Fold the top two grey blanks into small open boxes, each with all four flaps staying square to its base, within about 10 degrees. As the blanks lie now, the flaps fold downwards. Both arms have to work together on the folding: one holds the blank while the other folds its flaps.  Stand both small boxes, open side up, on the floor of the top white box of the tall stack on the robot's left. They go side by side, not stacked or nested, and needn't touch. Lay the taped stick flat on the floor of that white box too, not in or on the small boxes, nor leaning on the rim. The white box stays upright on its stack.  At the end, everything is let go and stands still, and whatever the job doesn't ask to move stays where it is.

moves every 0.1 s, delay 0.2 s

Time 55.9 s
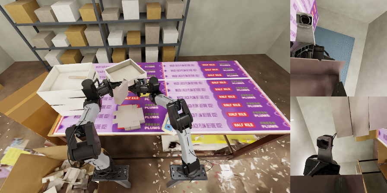C549 R459648398400493500493598482000 L458628394583498555481405525001

R493486482503500501500
R495483485504500501500
R501486501504501501500
R506489514504501501500
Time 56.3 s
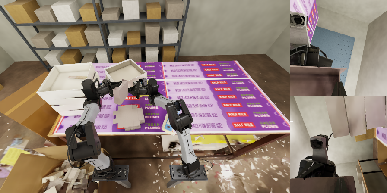C549 R457650396400493500494598480000 L458628394583498555481405525001

R507489517504500501500
R515498511
R520508503
R520509497
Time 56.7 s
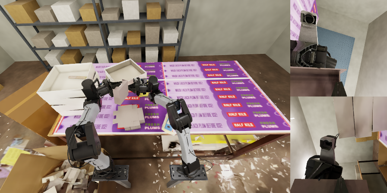C549 R458646399400491500491599485000 L458628394583498555481405525001

R517509493497499499500
R514504491
R512499490
R512495490
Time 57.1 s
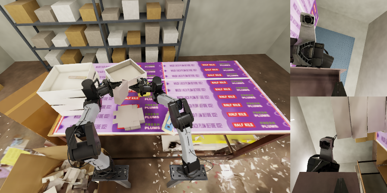C549 R464649401400492501492598484000 L458628394583498555481405525001

R512491490
R512488490
R511486489
R509484489
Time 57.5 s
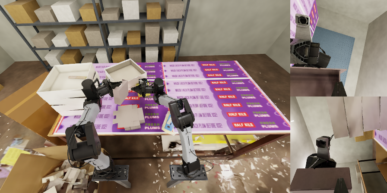C549 R467652401400493500493598481000 L458628394583498555481405525001

R506484489
R504484490
R503485490
R503485490
